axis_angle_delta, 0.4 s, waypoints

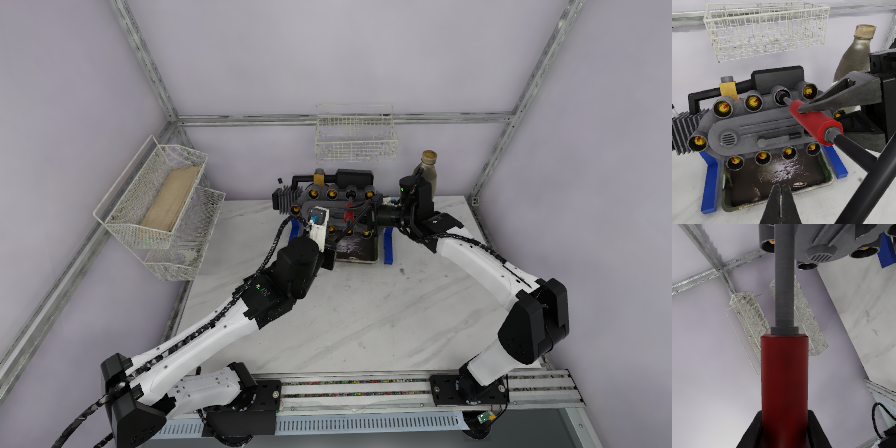R 376 10 327, 34 89 -29, -44 -12 -89, 24. L 298 74 347, 91 -33 -25, -34 -94 -2, 0. Camera -118 58 881, 64 -1 -77, -2 -100 0

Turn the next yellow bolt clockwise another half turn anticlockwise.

right position: 1.2 -0.2 -0.8; rotation: -0.32 -0.25 -0.91 1.8; gripper: 0.0
left position: -2.6 -5.6 -3.6; rotation: -0.30 -0.95 0.02 1.2
